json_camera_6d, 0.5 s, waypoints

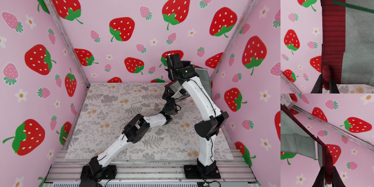R 303 -155 739, 74 -36 57, -14 -91 -40, 12. L 193 -44 890, -10 -90 42, 72 22 66, 11. Camera 896, -1 -64 -77
{"right": {"position": [0.303, -0.155, 0.739], "rotation": [-0.657, -0.215, 0.723, -0.138, -0.908, -0.396], "gripper": 0.012}, "left": {"position": [0.193, -0.044, 0.890], "rotation": [0.685, -0.366, -0.630, 0.721, 0.221, 0.656], "gripper": 0.011}}

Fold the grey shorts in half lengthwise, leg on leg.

{"right": {"position": [0.303, -0.155, 0.739], "rotation": [-0.656, -0.215, 0.724, -0.138, -0.908, -0.395], "gripper": 0.000}, "left": {"position": [0.194, -0.042, 0.893], "rotation": [0.692, -0.365, -0.622, 0.715, 0.230, 0.660], "gripper": 0.000}}
